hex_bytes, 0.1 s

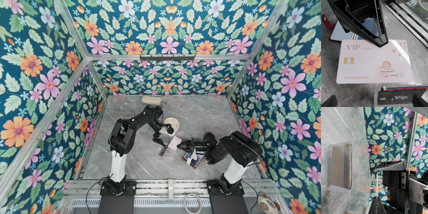R 112 789 313, -100 8 3, -8 -100 5, 0. L 43 798 365, 62 66 -44, -56 -3 -83, 94. Camera 911, 0 78 62, 100 0 0

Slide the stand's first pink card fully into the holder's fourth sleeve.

800800800800800800FFF82D80081780B7F5806007
